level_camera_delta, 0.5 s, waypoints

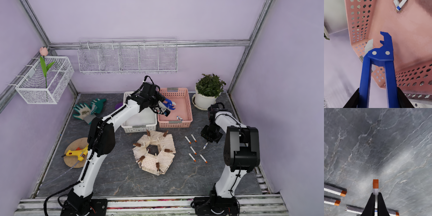R 261 839 453, -1 100 -2, 78 0 -62, 6. L -1 743 681, 50 63 59, -59 75 -30, 48. Camera 874, 0 77 64, 100 0 0

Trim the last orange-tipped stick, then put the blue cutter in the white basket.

R503494518501554500494 L500500500499500500499
